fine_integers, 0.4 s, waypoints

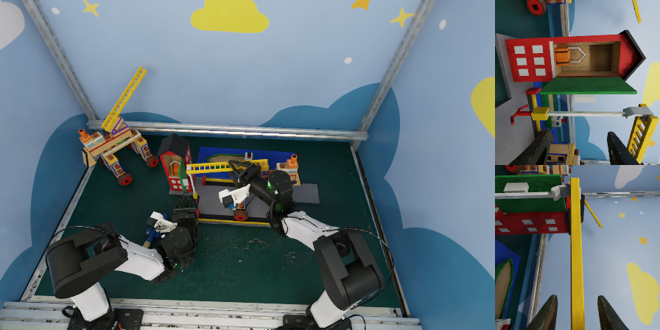R 397 -35 246, 62 78 1, -1 0 100, 38. L 325 107 153, 99 13 -1, 1 -2 100, 55. Camera -115 -76 901, 62 -1 -78, 3 -100 3
39723,-3505,24584,6321,18241,18341,3762,32509,10712,15278,11662,13005,13138,5454

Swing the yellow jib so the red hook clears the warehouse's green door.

39715,-3499,24566,6310,18273,18310,2702,32421,10754,15268,11773,12996,13096,5558
